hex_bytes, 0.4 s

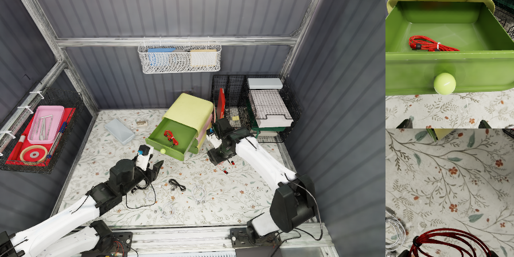R 111 724 417, -15 96 25, 87 1 50, 65. L -159 679 379, 48 37 79, 86 -2 -51, 54. Camera 877, 0 78 63, 100 0 0

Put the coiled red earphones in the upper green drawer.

9AA70567481F8D38195B380480E817820814811660
